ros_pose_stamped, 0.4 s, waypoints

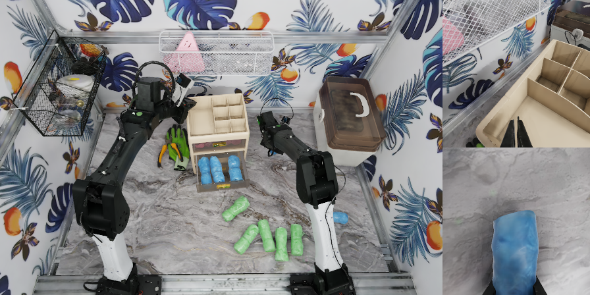R 548 -231 18, 42 -35 -84, -55 -83 6, 27. L 530 113 295, 63 -64 -44, -73 -68 -4, 5. Camera -86 26 944, 56 -1 -83, -1 -100 1
right_pose: {position: {x: 0.5477, y: -0.2315, z: 0.0178}, orientation: {x: 0.920, y: -0.269, z: 0.262, w: 0.111}}
right_gripper: {position: 0.0265}
left_pose: {position: {x: 0.5304, y: 0.1130, z: 0.2953}, orientation: {x: 0.774, y: -0.346, z: 0.493, w: 0.195}}
left_gripper: {position: 0.0051}

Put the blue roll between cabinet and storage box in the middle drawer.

right_pose: {position: {x: 0.4118, y: -0.1735, z: 0.1474}, orientation: {x: 0.955, y: -0.121, z: 0.266, w: 0.046}}
right_gripper: {position: 0.0212}
left_pose: {position: {x: 0.5258, y: 0.1158, z: 0.2699}, orientation: {x: 0.798, y: -0.338, z: 0.456, w: 0.201}}
left_gripper: {position: 0.0054}
